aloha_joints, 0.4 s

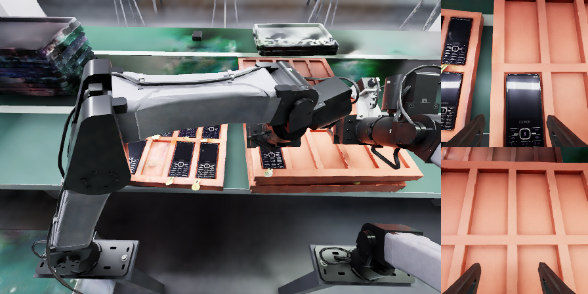R joints -2 54 36 -26 -2 -3, 292 -307 141, 71 3 -70, 4 -100 0, 66. L joints -69 123 115 -66 -32 -67, 254 -104 153, 59 -3 -81, 2 -100 5, 68. Camera -98 8 544, 62 1 -78, 2 -100 0
[-1.209, 2.143, 2.006, -1.144, -0.557, -1.171, 0.74, -0.030, 0.942, 0.635, -0.455, -0.034, -0.049, 0.72]

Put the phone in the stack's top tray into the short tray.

[-1.233, 2.236, 2.125, -1.229, -0.611, -1.207, 0.73, -0.030, 0.942, 0.635, -0.455, -0.034, -0.049, 0.73]
